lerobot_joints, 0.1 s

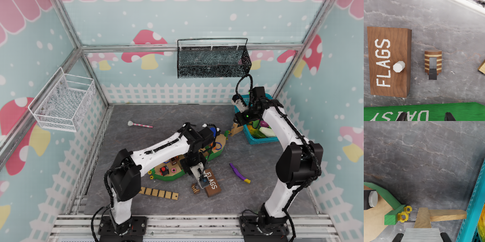R joints 4 106 97 -53 -11 -22, 454 -241 189, 45 22 -87, 48 -88 2, 30. L joints -54 109 97 -77 15 105, 180 -12 147, -20 -16 -97, -38 92 -8, 31. Camera -118 47 886, 63 0 -78, 0 -100 0
{"right_j1.pos": 4.0, "right_j2.pos": 106.0, "right_j3.pos": 97.3, "right_j4.pos": -52.7, "right_j5.pos": -11.2, "right_j6.pos": -22.3, "right_grip.pos": 32, "left_j1.pos": -53.7, "left_j2.pos": 109.0, "left_j3.pos": 97.1, "left_j4.pos": -77.1, "left_j5.pos": 14.8, "left_j6.pos": 104.7, "left_grip.pos": 33}

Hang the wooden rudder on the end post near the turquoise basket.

{"right_j1.pos": 4.0, "right_j2.pos": 105.9, "right_j3.pos": 97.0, "right_j4.pos": -52.7, "right_j5.pos": -12.1, "right_j6.pos": -22.6, "right_grip.pos": 0, "left_j1.pos": -54.3, "left_j2.pos": 109.7, "left_j3.pos": 96.7, "left_j4.pos": -78.7, "left_j5.pos": 14.6, "left_j6.pos": 103.5, "left_grip.pos": 33}
